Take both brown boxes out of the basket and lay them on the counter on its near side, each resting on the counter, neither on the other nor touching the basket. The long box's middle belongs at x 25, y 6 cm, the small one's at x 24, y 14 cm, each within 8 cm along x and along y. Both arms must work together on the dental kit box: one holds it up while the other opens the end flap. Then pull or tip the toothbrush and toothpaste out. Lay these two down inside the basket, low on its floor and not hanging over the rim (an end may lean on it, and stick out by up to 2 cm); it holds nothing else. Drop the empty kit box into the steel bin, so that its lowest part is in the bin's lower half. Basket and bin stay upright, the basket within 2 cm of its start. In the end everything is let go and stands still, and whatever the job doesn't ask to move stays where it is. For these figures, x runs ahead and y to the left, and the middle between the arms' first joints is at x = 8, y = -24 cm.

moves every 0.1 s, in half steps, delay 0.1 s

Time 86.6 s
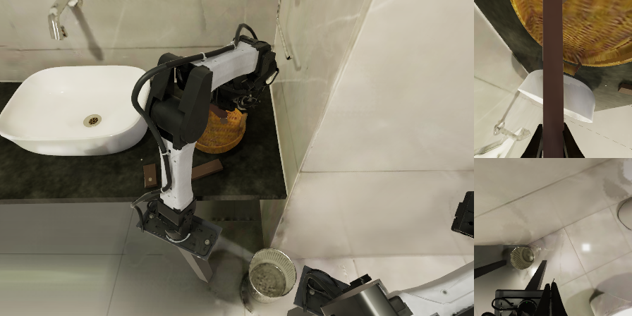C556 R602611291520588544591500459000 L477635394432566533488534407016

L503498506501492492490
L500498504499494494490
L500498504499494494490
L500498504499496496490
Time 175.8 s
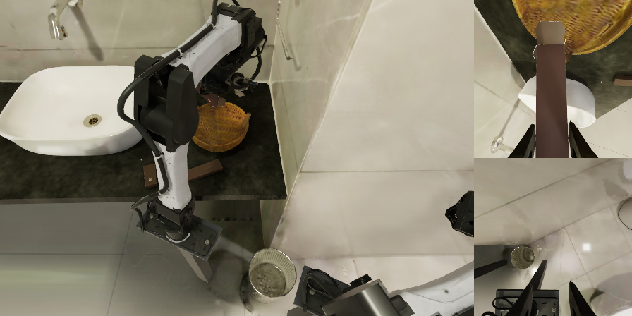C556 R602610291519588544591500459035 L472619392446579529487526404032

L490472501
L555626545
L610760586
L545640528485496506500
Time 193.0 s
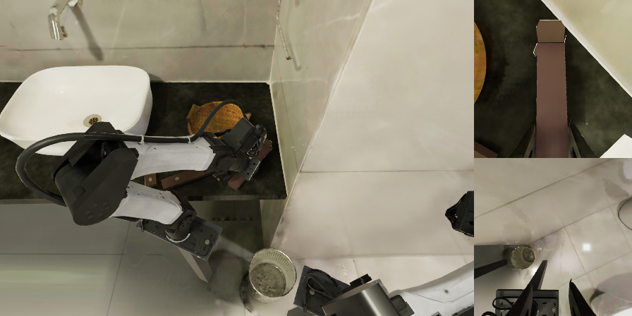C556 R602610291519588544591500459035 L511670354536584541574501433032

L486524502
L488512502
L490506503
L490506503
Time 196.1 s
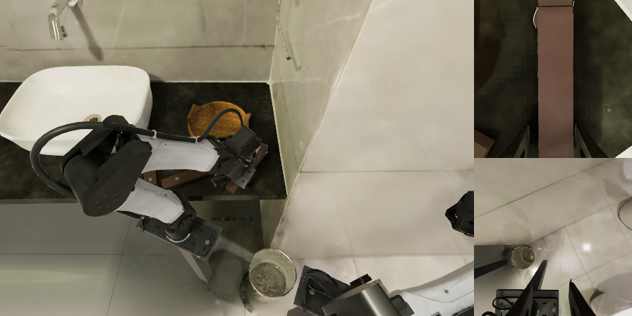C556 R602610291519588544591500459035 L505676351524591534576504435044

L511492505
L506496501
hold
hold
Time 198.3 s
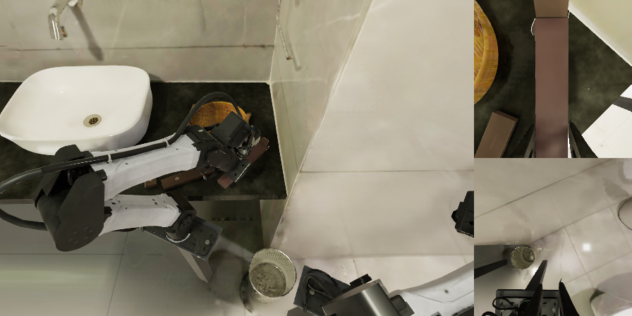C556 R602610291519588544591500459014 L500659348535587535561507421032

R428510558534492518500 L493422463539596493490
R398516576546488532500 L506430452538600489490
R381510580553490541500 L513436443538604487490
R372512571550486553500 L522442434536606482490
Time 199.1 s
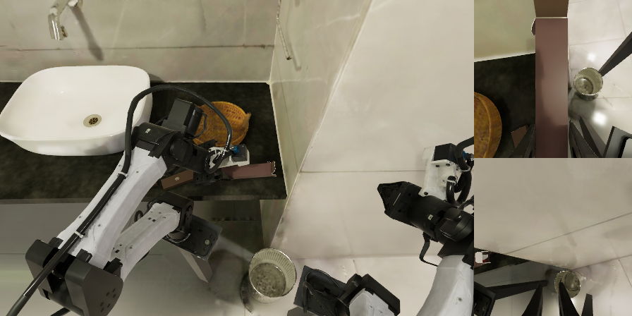C556 R573617307485563576591539485014 L495644333564576510487524404032

R360518491511466576500 L526452453538584468490
R368518476503462573500 L522462472531556474490
R372518462495458572500 L517472490525534479490
R384518463492462564500 L513482496516518486490
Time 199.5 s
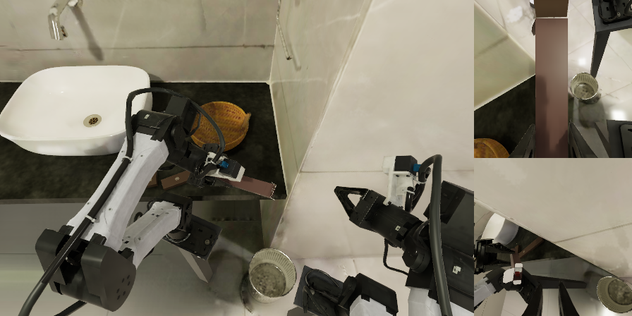C556 R551621306447543573571570510014 L498639326572569494456538419032

R393520469489466555500 L508488497507510489490
R411524485484478544500 L506490497503506492490
R429532501476492533500 L506490497503506492490
R453538522475506519500 L504492499501504494490
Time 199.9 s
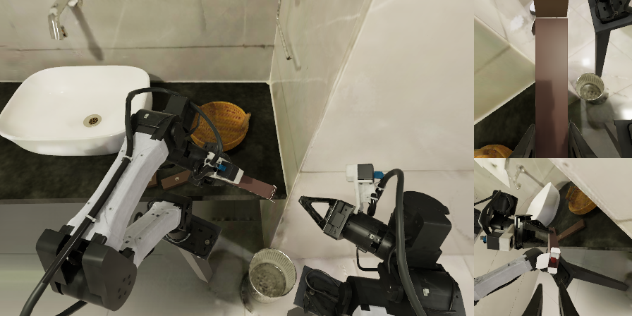C556 R534623303422526558549582529014 L498638327574567493454543422032

R467540536479516509500 L504496499
R489534537481520504500
R504532529484520500500
R513522522490518499500
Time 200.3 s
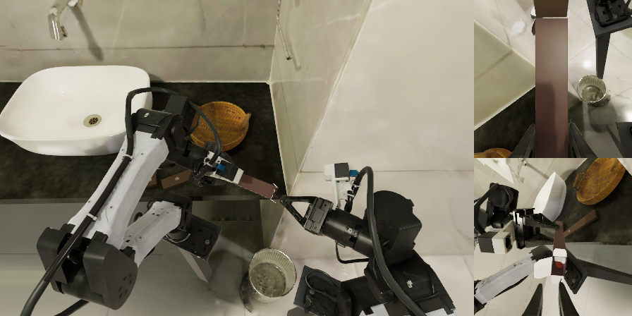C556 R528626306423527557546586522014 L499637326575566493454544423032

R508514515494512499500
R505514511496508500500
R503514508498506500500
R503512506
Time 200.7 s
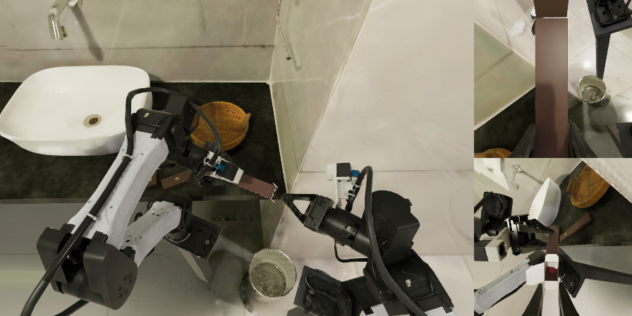C556 R529627307425527560547586519014 L499637326575566493454544423032

R501508504
hold
hold
hold
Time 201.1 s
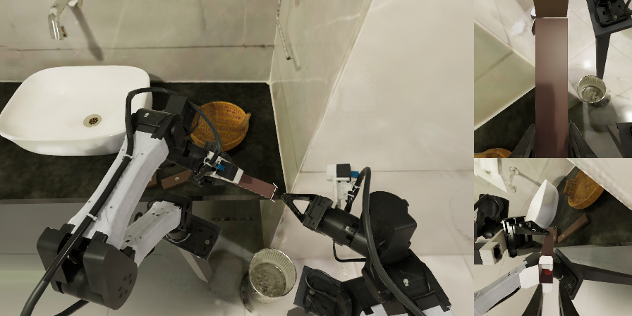C556 R529628307426528561547586518014 L499637326575566493454544422032

hold
hold
R502496496511494491538 L502500498
R507492495522490485538 L506498497496500500490
R509488491540484473517 L509496495
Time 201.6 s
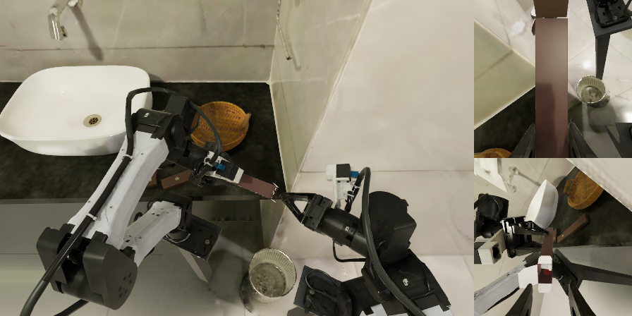C556 R530628308426528561549585520052 L499637326575566491454542422032

R512482485553478464500 L510494497496500500490
R508476481563472460500 L512492499496500498490
R507470479570468458500 L512492499496500498490
R503468476572464457500 L512490499496500498490
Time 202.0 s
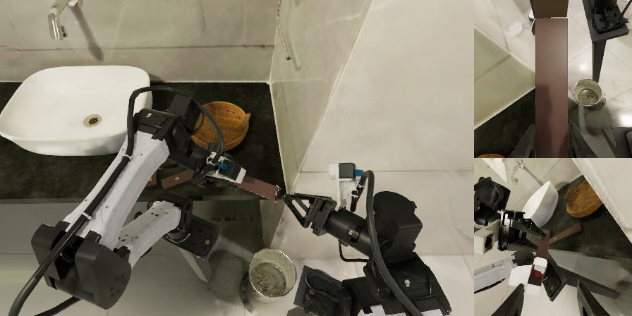C556 R533628308427527562561568542052 L501637325575565489454539420032

R501466476574464455500 L514488500496500498490
R499462476576462455500 L514488500496500498490
R497458477576462455500 L514486500496500498490
R497454479576460455500 L514488500494500497490
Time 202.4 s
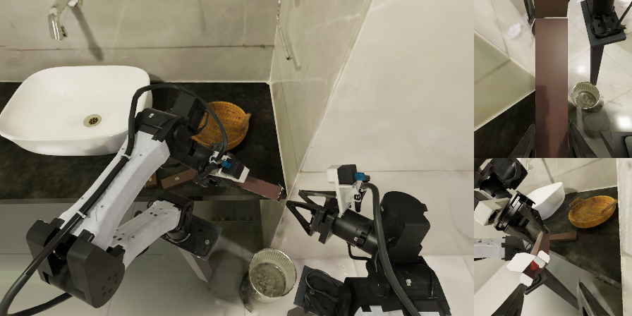C556 R535628307424526560565542563052 L502636324575564487454537420032

R494454481578460455500 L516486500
R494454483580460456500 L516488500494502497490
R494456481580460456500 L514488500494502497490
R494456485573464461500 L512490503
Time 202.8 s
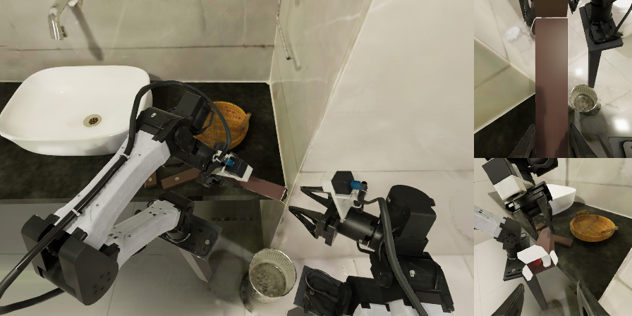C556 R536626307420525555557502582052 L504635323575564483453534419032

R494456487567468466500 L510490503
R496460487549476478500 L507490505
R497464490536484488500 L505492505
R497466492525488495500 L505492505
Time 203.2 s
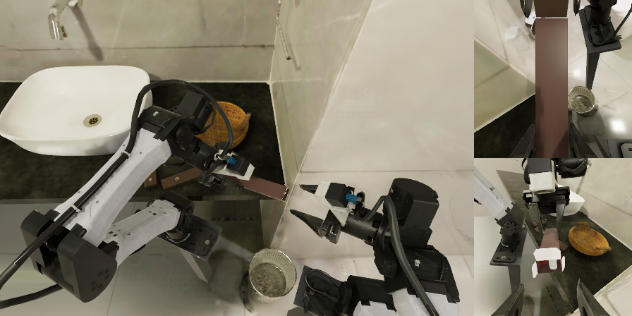C556 R536624307418525551547478586052 L504635323575564483453533418032

R495468491516492498500 L505492505
R497468494512494499500 L506492503
R497468494512494499500 L504496502
R497476494508494501500
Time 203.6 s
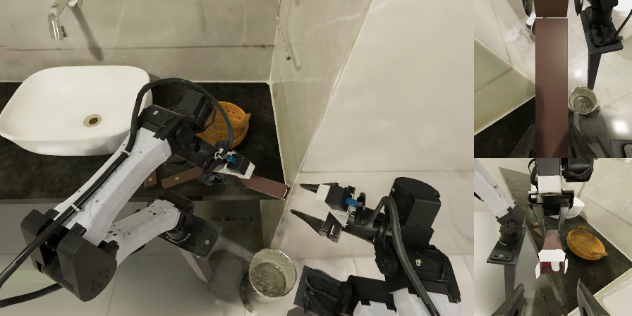C556 R536622307417524551544472585052 L505634323576563483453535419032

R499486496
R500494498
hold
hold
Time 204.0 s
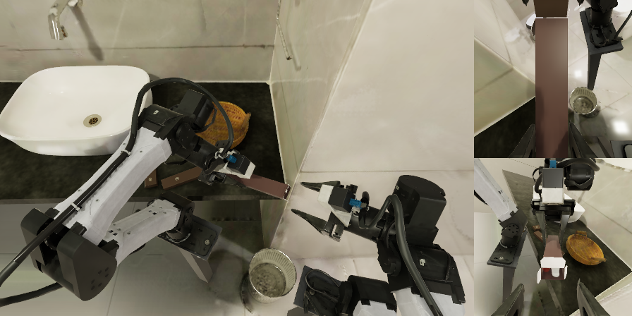C556 R536620306416522549542469585052 L505634323576563483453535419032

hold
hold
R493506507503500508500
R486512514508496517500
R478532511494496517500
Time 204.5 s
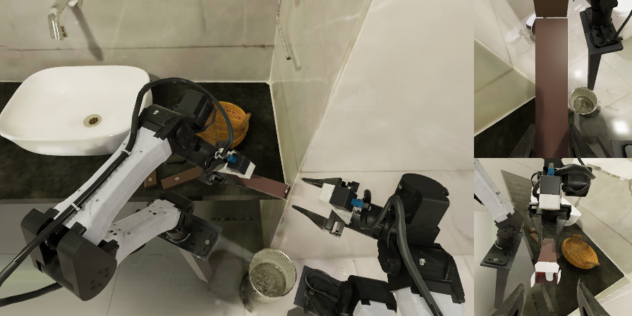C556 R536617309416515551542458581052 L505634323576563483453535419032

R471550506476496515500
R470544512477500509500
R473546523479508505500
R476550529479512503500
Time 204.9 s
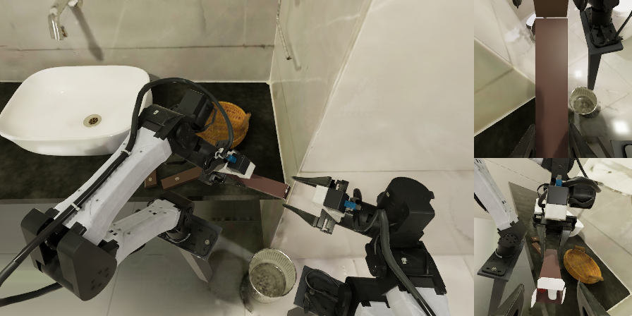C556 R531619309411511545538462584052 L505634323576563483453535419032

R478550532482512502500
R491546527482514502500
R500542518484512500500
R503532510488512501500
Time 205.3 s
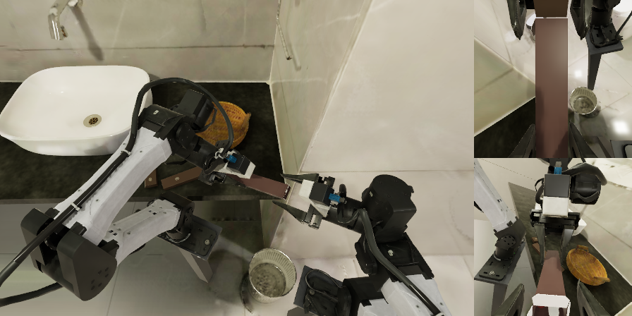C556 R527622312412512546539466585052 L505634323576563483453535419032

R501528506490508501500
R501528504490508501500
R501528504490506501500
R502522502492506501500
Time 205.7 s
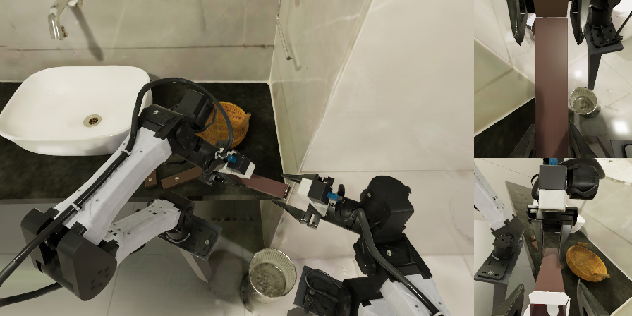C556 R527624313413514547541468585052 L505634323576563483453535419032

R502510502
R500504500
hold
hold
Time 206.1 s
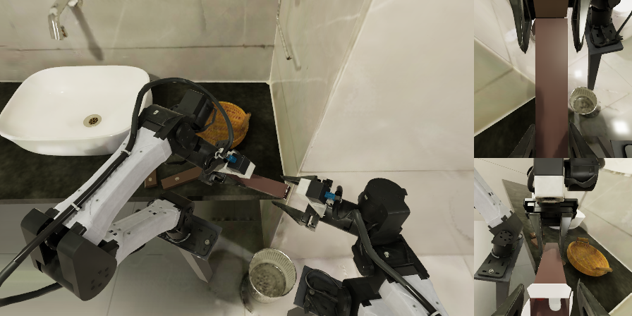C556 R527626313414514549543470585052 L505634323576563483453535419032

hold
hold
R500500500502498500495
R500500500502498500495
R500502498500498500494
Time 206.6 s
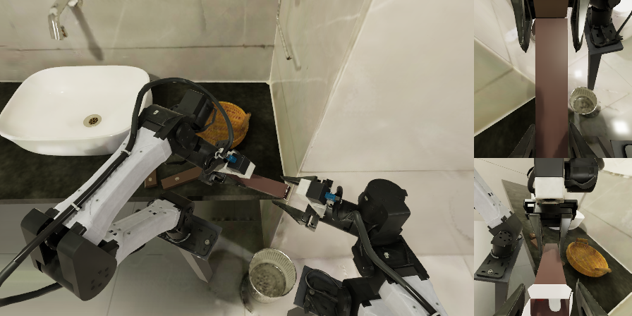C556 R527625313414514549543469585047 L505634323576563483453535419032

R500502500498500500494
R500502500500500500494
R500502500500500500494
R500502500498500500494
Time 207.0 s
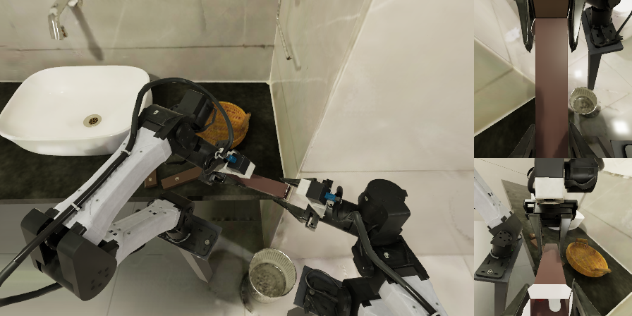C556 R527625313414514549544469585039 L505634323576563483453535419032

R500502500498498500494
R500502498498498500494
R500502498498498500495
R498500498500498500495
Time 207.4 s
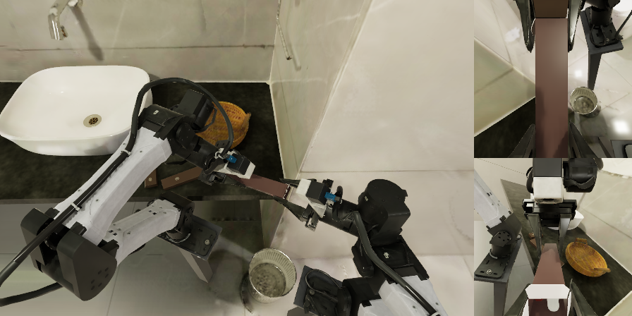C556 R527625313414514549544469584036 L505634323576563483453535419032

R498500498500498500507
hold
hold
hold
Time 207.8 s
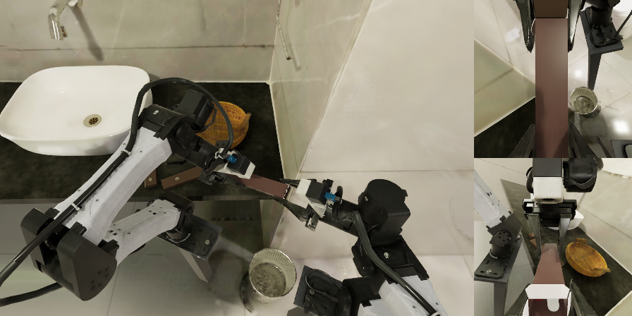C556 R527626313414514549544469585036 L505634323576563483453535419032

hold
hold
hold
hold
hold
hold
R498500498500498500490
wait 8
L500500498500500500521
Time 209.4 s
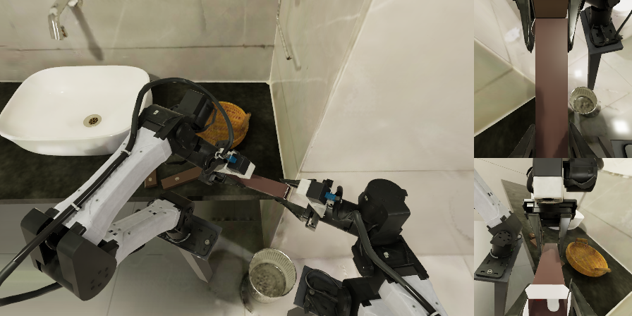C556 R527626313414514549544470585036 L505634323576563483453535419032

L500500498500500500521
L500500500500498500514
R503494506504504499490
R505494507504506499490
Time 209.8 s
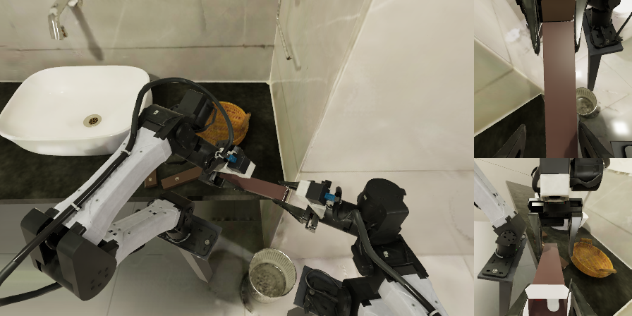C556 R527626312413515546541471587036 L505634323576562483454534418051

R505494507504506499490
R505494507502506500490
R505494507502506500490
R503494506 L498504500
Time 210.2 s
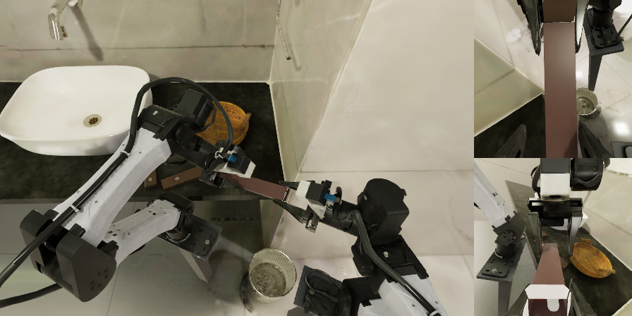C556 R527626312413514547541470586036 L505633323577562483454535418051

R503496504 L498504500
R501496504 L498504500
R502496502
hold
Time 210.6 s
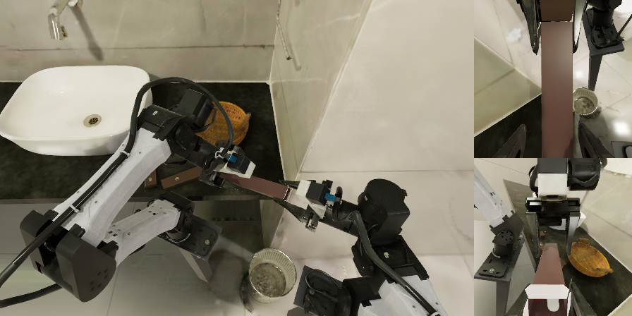C556 R527626313414514548543470585036 L505634324577562484454535418051

hold
hold
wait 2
R504508500
R512520501
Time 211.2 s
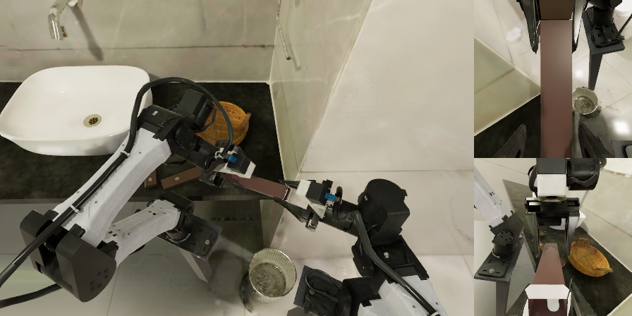C556 R527626313414514548543470585036 L505634324576562484454535418051

R516534500
R515550494494496499490
R513556490494492499490
R513556490496492498490
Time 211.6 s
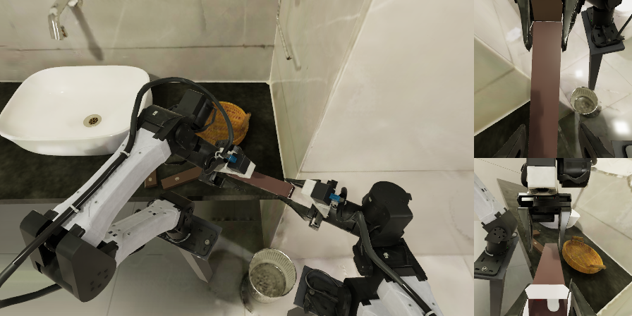C556 R531628314415513552546469583036 L505634324576563484454535418051

R509544489476498511490 L502500498
R507532489458506527490 L506500499
R507522489443514539490 L510500499500496500500
R509520491432520546490 L512500501500494502500
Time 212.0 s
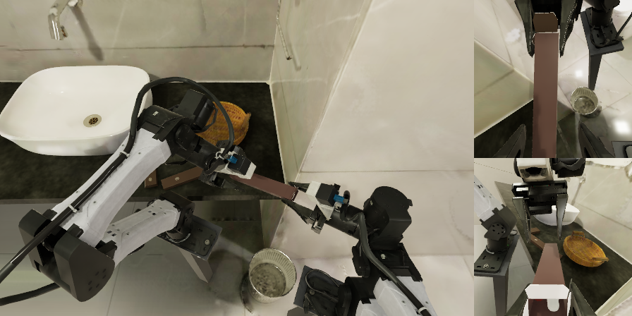C556 R533632314416512553550478584036 L506633323576562484453536420051

R512520498426526547490 L510502501498492504500
R516524502419528548490 L508504503496490503500
R517524506419530548490 L508504503498490504500
R515522506421532549490 L510504503498490504500
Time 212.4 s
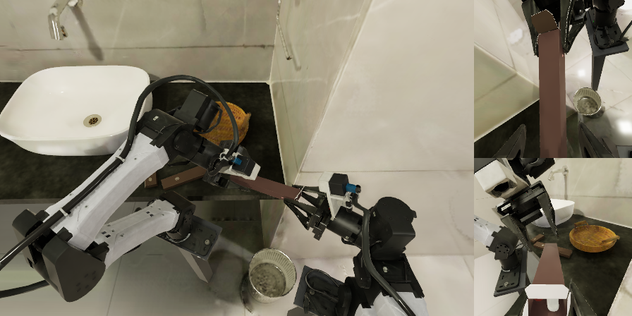C556 R534632312421512560561523576036 L508633323577562486454538420051

R515518506423532549490 L510504503497490506500
R515512508426532547490 L509504505495490505500
R517504510428532547490 L509504505497490506500
R517490510434532546490 L509504507498490504500
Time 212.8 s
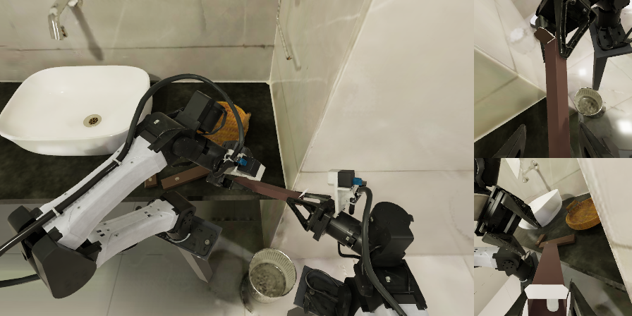C556 R536636311427520565560564547036 L510633323577563487455538419051

R515482508436532546490 L509504507498490504500
R513482508436530544490 L509504507500490504500
R513484508436530544490 L509504505500490504500
R513486508434528544490 L509504505500490504500
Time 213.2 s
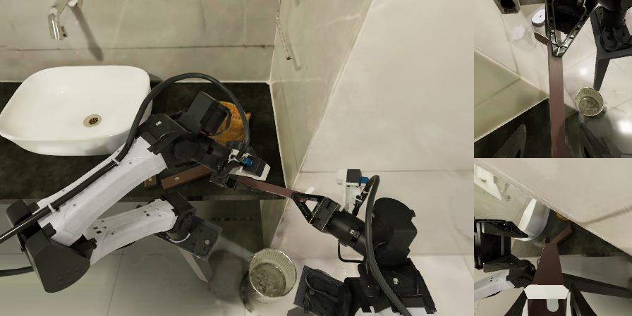C556 R537635311432527568550585516036 L512632323576564489457538418051

R513492508432528544490 L509504507500488504500
R513492508432528544490 L509504507500488504500
R515490508434530542490 L509504507500488504500
R515490508434530542490 L509504509500488504500
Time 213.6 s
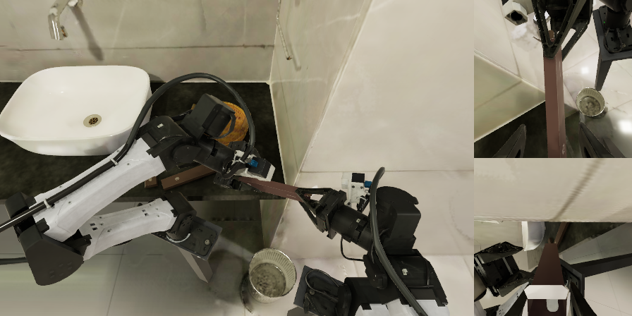C556 R538633311435538566530593476036 L514632323576564491458538418051

R515490508434528542490 L509502509500490504500
R515490508435528540490 L511504509500490504500
R510488503434524542490 L513502510502490502500
R506484503436522542490 L513502510500490504500
